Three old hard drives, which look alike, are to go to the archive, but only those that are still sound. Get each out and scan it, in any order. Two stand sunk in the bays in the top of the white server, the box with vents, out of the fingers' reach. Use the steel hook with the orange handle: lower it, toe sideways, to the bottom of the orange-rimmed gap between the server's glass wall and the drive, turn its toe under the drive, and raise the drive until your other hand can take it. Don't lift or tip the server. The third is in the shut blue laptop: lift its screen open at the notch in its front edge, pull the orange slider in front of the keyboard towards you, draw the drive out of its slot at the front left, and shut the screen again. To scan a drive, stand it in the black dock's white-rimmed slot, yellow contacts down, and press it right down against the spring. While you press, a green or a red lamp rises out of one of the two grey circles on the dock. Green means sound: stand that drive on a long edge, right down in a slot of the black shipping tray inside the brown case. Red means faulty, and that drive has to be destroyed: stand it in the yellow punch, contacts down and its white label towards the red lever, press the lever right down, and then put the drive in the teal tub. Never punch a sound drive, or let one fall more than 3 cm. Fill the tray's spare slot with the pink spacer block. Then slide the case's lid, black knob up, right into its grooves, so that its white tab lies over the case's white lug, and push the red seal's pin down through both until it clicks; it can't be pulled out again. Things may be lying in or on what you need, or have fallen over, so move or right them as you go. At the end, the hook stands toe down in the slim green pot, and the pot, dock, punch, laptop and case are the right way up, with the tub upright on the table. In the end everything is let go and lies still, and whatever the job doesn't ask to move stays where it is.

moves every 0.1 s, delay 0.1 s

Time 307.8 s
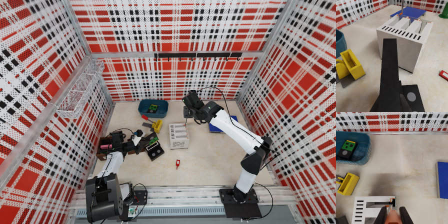C550 R531651382492569572600504507014 L470686352577535553556502417015

L501505498
L501504498
L500502499
hold
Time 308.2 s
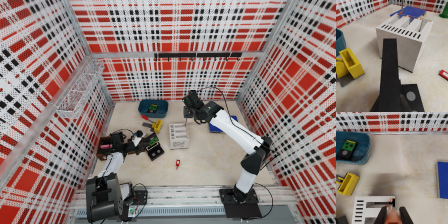C550 R531651382492569572600504507014 L470687352577535554557501418015

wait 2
L499500499500499500490
L498501498501497500490
L497503497501496499490
L496502497502496500490
L495501499503496500490
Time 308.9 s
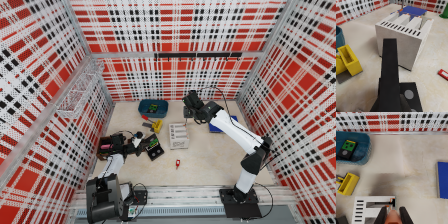C550 R531651382492569572600504507014 L469689350576535554558499419015

L495500500504496501490
L495501498503496501490
L496501498503497501490
L496500499502497501490
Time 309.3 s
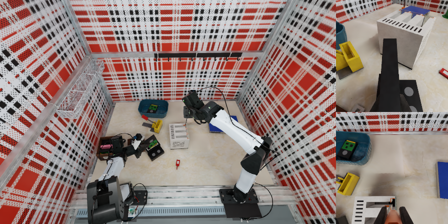C550 R531651382492569572600504507014 L468691349575534557561499421015

L497499500
L498498501
L498498501
L499498501
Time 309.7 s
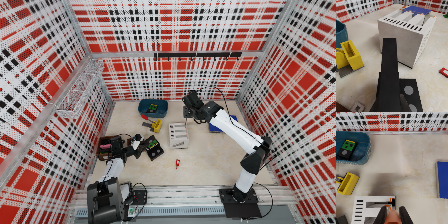C550 R531651382492569572600504507014 L468691349574534558562500422015

L499498501
L499498501
hold
hold
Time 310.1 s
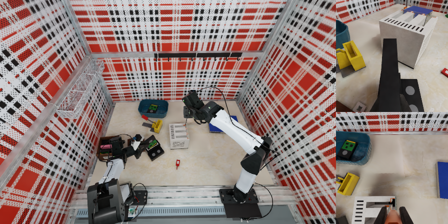C550 R531651382492569572600504507014 L468691349573534559563501422015

hold
hold
L500497501501501500490
L501495501502501500490
L501497501
L501499501501502500490
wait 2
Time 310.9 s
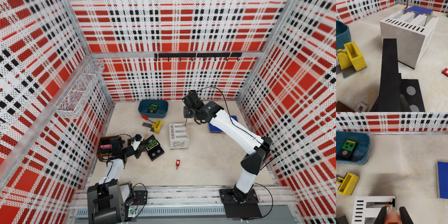C550 R531651382492569572600504507014 L468691349573534560563502422015

hold
hold
L501498501
L501497501
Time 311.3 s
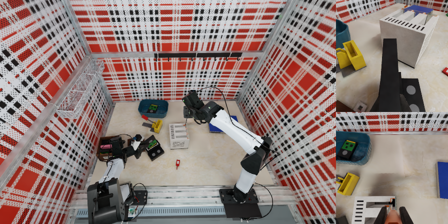C550 R531651382492569572600504507014 L468691349573534559563501422015

L501496501
L501496500
L501497500
hold
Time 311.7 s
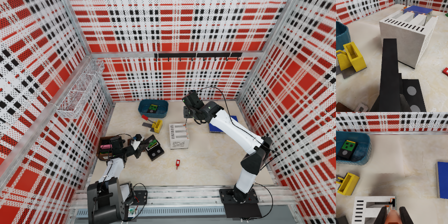C550 R531651382492569572600504507014 L468691349574533559562502421015

hold
hold
hold
hold
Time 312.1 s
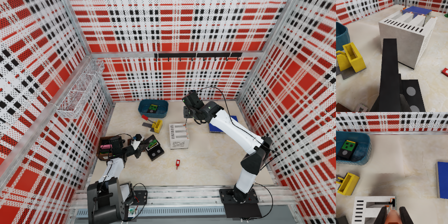C550 R531651382492569572600504507014 L468690349574533559562502421015

hold
L501500500
L502500501
hold
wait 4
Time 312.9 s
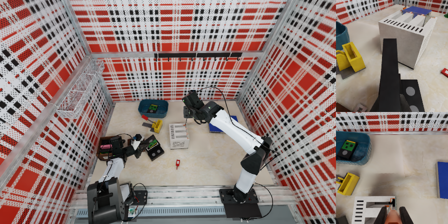C550 R531651382492569572600504507014 L468690349574533558562501421015

hold
hold
L499502500
L499502500
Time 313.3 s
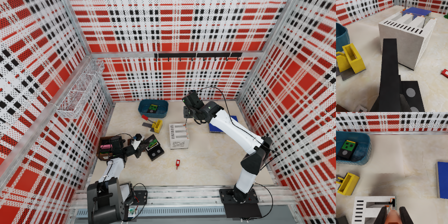C550 R531651382492569572600504507014 L468690349574533559561502421015

L499503499
L499503499
L500502499
L500502499
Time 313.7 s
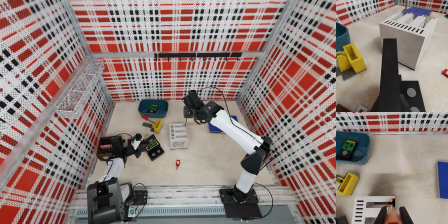C550 R531651382492569572600504507014 L468690350574533559562502421015

L500504499499500501490
L500506499
L501507499498501501490
L501509499
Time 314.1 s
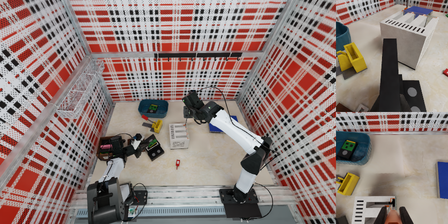C550 R531651382492569572600504507014 L468690350573533559562502422015

L501510499498502501490
L501509499498502501490
L501508499
L501505499
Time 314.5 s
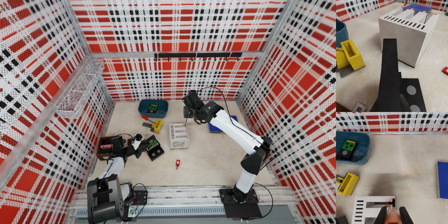C550 R531651382492569572600504507014 L468693350574535558561500421015

L501503499
L501502499
L501502499
L500502499
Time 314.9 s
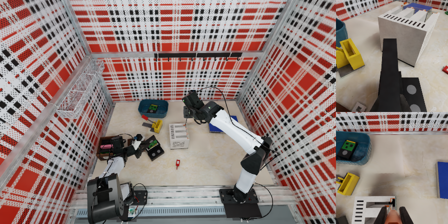C550 R531651382492569572600504507014 L468693350574535557561501421015

L500502499
hold
hold
hold
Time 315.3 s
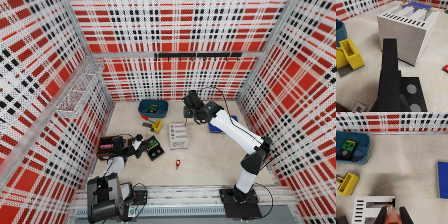C550 R531651382492569572600504507014 L468693350574536557561501421015

hold
L498501498
L496501496
L495501496
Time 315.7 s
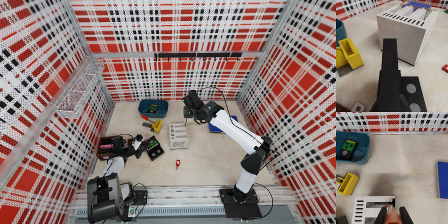C550 R531651382492569572600504507014 L468694349574536557561501420015

L494499497
L496499498
L498498499
L498497500
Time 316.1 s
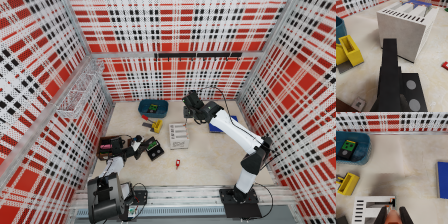C550 R531651382492569572600504507014 L467695348574537557561501421015

L498496500
L498496501
L498496501
L499496501
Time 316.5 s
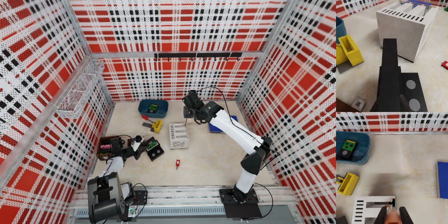C550 R531651382492569572600504507014 L467695348574537556560501420015

L499496501
L500496501
L500497501
L500497501
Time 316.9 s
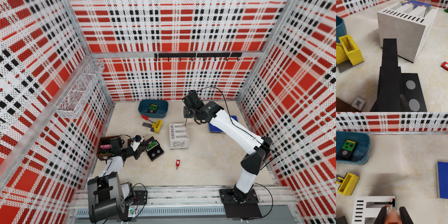C550 R531651382492569572600504507014 L466694348574537556561500420015

L500498501
L501498501
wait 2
L500504500499499502490
L500509500498498503490
L501512501496498505490
L501513502495497507490
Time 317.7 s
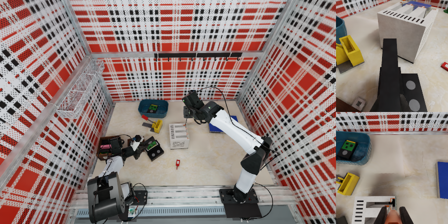C550 R531651382492569572600504507014 L466694348574536556561500420015

L501515502494497508490
L500514502493497508490
L501514503493497508490
L501514503493497508490
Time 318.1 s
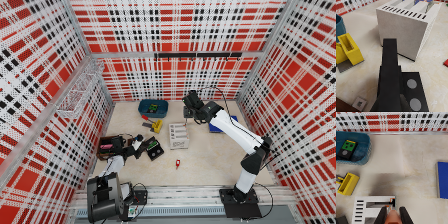C550 R531651382492569572600504507014 L467695349572541556560502420015

L501515503494498507490
L500515503494498506490
L499516502495498505490
L499517501496498504490
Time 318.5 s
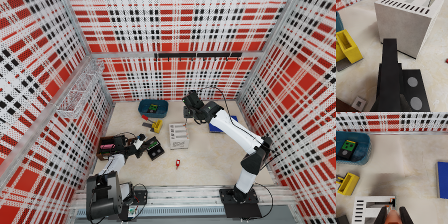C550 R531651382492569572600504507014 L468697350571545554560503420015

L498516500496497504490
L498516499497498503490
L498517498497498503490
L498518497496498503490
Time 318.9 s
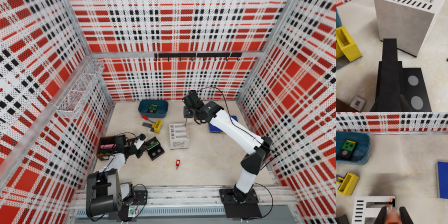C550 R531651382492569572600504507014 L469698350571547553560502420015

L498518497496498503490
L498518496496497503490
L498518496496497504490
L498518496496497504490
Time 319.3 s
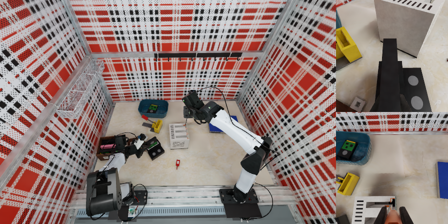C550 R531651382492569572600504507014 L469698351571546553559502420015

L498518496496497504490
L498518496496497504490
L497517496495497504490
L497510497496498502490
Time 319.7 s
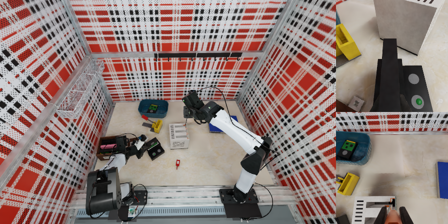C550 R531651382492569572600504507014 L469701350570547554560503420015

L497507497496498501490
L498506497496498501490
L499505497497499501490
L499505497497499500490
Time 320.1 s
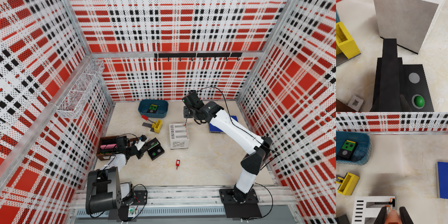C550 R531651382492569572600504507014 L469701350569548554560503420015

L499504496497499500490
L499504496497499500490
L499503497
L500503497
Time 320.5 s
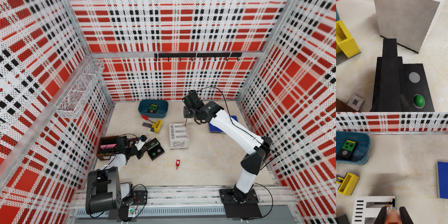C550 R531651382492569572600504507014 L469702350569549554560503420015

L500502497
L499502498
L499502498
L500502498
L500502498
L500502498
L500502498
L500502498
L500502498
L500502499
L500502499
L500500499
L500498499
L500496500498500499490
L501493501
L501491502500500499490
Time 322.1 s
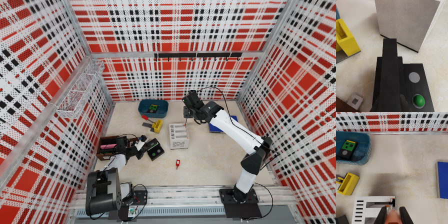C550 R531651382492569572600504507014 L468702350568550554561502421015

L501489503
L502489504
L502490505
L502490506503501499490
